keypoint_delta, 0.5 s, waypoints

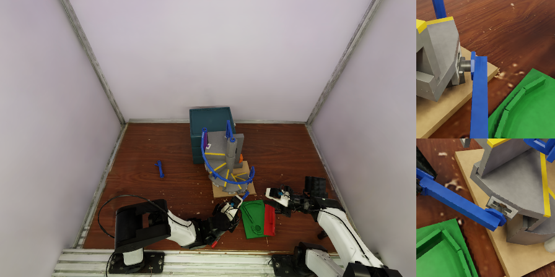R 240 761 323, -75 54 39, 30 -25 92, 24. L 118 802 304, 64 35 69, 73 2 -69, 14. Camera 874, 0 77 64, 100 0 0

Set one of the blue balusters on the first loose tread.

R500500500501499504499501496 L503499499492497509513498490
